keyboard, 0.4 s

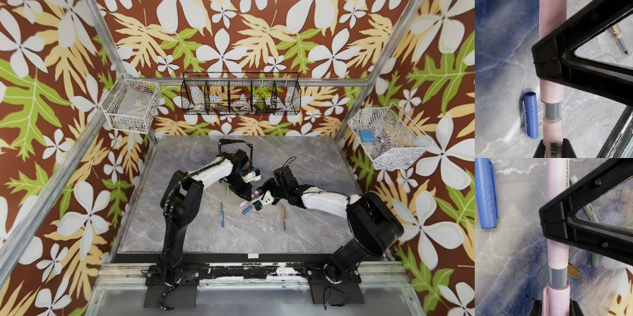R 110 796 445, -56 71 42, -47 -69 55, 16. L 52 796 408, 46 86 -24, 56 -49 -67, 10. Camera 884, 0 78 63, 100 0 0

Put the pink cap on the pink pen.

R> a20 s21 k2 q4 j2 x16 L> d15 r7 w17 i5 l4 x10
